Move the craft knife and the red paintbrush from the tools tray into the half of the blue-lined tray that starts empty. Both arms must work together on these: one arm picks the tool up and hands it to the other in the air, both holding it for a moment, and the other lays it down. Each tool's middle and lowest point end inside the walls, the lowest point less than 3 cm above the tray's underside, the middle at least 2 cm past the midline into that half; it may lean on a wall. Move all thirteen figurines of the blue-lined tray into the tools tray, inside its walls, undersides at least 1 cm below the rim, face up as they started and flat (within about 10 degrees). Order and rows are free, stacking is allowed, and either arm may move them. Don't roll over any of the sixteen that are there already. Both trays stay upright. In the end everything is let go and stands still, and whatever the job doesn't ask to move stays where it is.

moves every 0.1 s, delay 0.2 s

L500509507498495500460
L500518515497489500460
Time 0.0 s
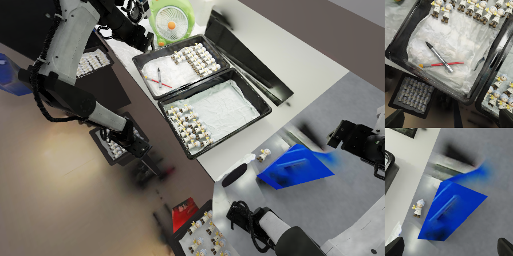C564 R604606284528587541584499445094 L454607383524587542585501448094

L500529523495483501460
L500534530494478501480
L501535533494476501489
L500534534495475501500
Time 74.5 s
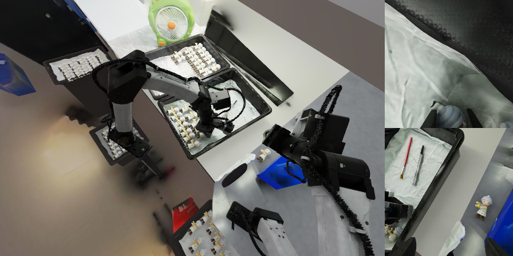C564 R567628298503580559585529457070 L522675322523594476455488411029

L499440512499500501490
L497433522
L493433530
L484447532498498503490
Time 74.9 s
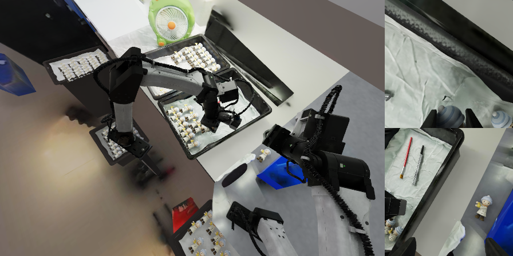C564 R567628298503580559585529457070 L526663325524594477454490412029

L477463530497497504490
L471484529496497506490
L471493530496496505490
L475495532496496502490
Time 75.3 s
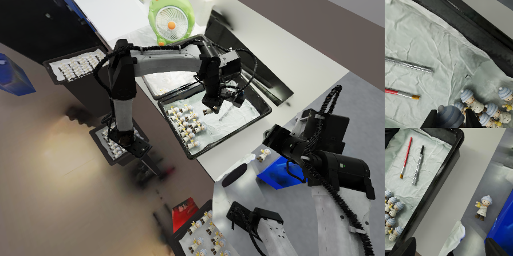C564 R567628298503580559585529457070 L526647339527594480459493409029

L479496532496497501490
L481496532496497500490
L483495532496497499490
L485494532496497498490
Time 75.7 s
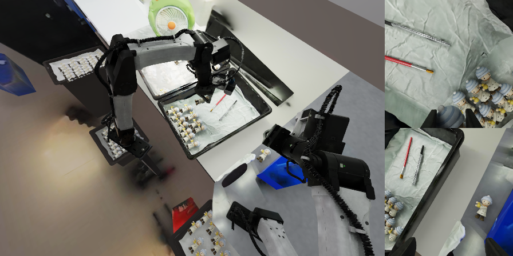C564 R567628298503580559585529457070 L518648352524595481466491407029

L486492532496496498490
L487492532496496498490
L487492532496496498490
L486492531496496498490
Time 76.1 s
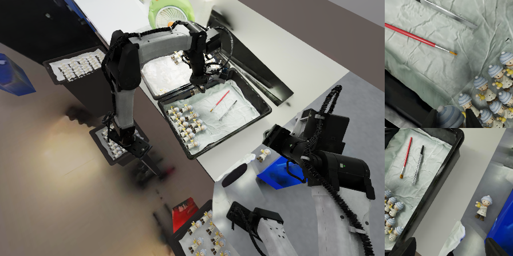C564 R567628298503580559585529457070 L513649367525595484472491404029

L486492531496495498490
L487493531495495497490
L488494531495495497490
L488497531495494498490
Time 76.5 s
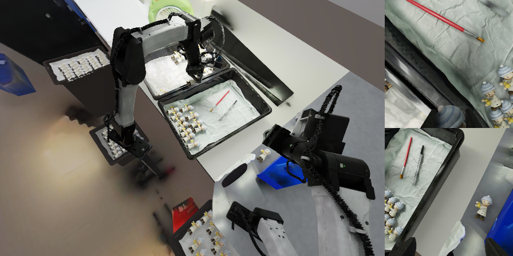C564 R567628298503580559585529457070 L509649381526596486479492403029

L489499530495493498490
L491505527495494498490
L493510526495495498490
L498519515495496497490
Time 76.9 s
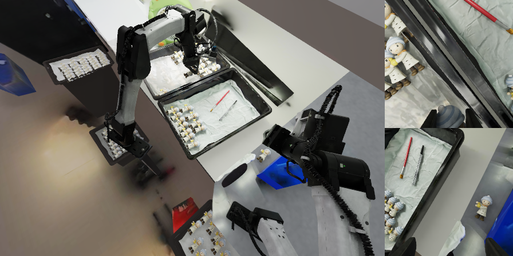C564 R567628298503580559585529457070 L505650396528595489487492401029

L503523506495497497490
L507520499496497496490
L510519498497498496490
L510519497497498496490
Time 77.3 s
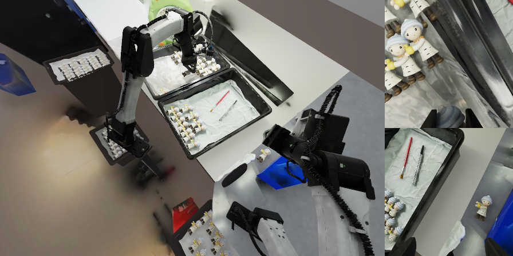C564 R567628298503580559585529457070 L503657403527596488491490401029

L509517497497498496490
L508514496497497496490
L508511496497497496490
L508509496497497496490
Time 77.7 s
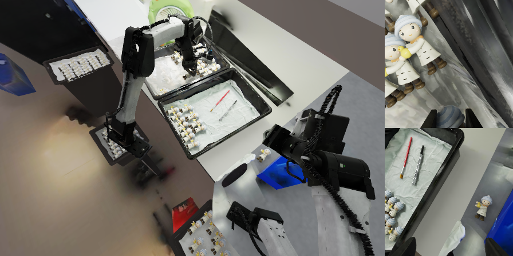C564 R567628298503580559585529457070 L503663403527596488491490401029

L507508495497497496490
L507507494497497496490
L507507493496498497490
L508504493497498496490
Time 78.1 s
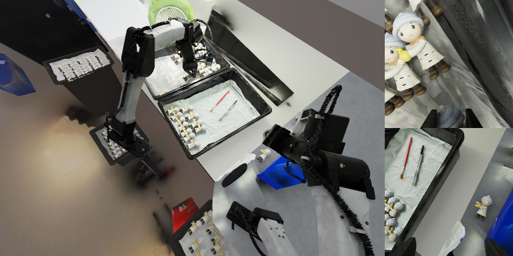C564 R567628298503580559585529457070 L503666404527596489492491401029

L508502493497498496490
L507502492496498497490
L507499492496498497490
L507498493496498497490
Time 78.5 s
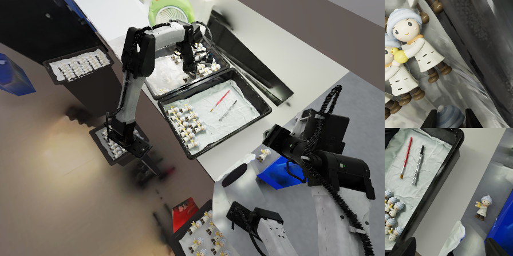C564 R567628298503580559585529457070 L503668404528595489492491401029

L507498493496498497490
L507498493496498497490
L506498493497498497490
L505499494498499498490
L503499496
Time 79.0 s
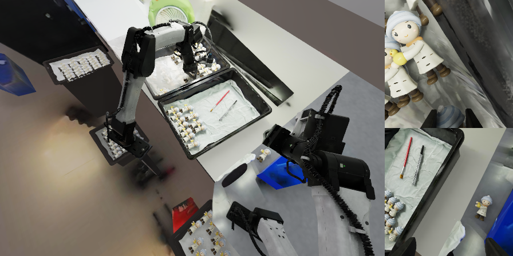C564 R567628298503580559585529457070 L504668403529595488493489401029

L501499498
hold
hold
hold
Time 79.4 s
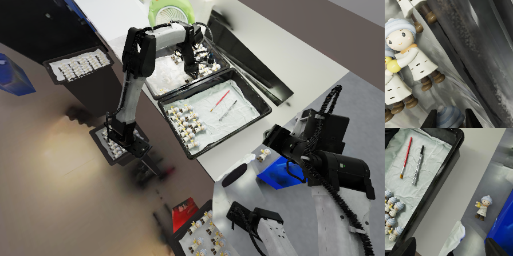C564 R567628298503580559585529457070 L505668402530594486494487401029

L499498501
L499497501
L499497501
L500497501
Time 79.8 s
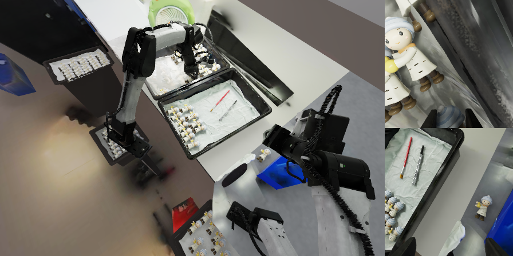C564 R567628298503580559585529457070 L505669402530594486494487401029

L500496502
L500497501
L500498501
L500500501
L500502501
L499503501
hold
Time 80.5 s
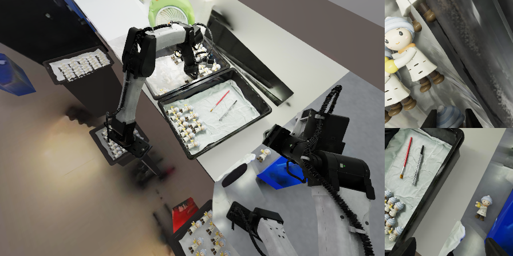C564 R567628298503580559585529457070 L505669402530594486494487401029

hold
L500499501501500500514
L500499501500500500508
L499499501500500500505
